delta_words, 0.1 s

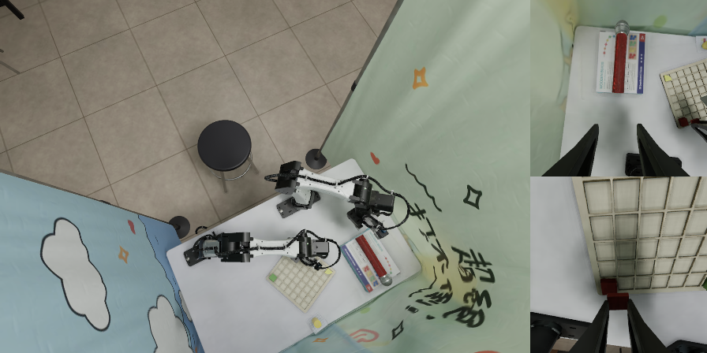R 134 1306 21, 1 100 0, -67 0 -74, 23. L 379 1160 112, 25 88 -41, -85 -1 -53, 50. Camera 1358, 0 97 25, 100 0 0

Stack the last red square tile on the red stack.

R right 7 down 8 away 8 tipaway 1 cw 1 tipright 1 close 10 L right 0 tipaway 0 close 1
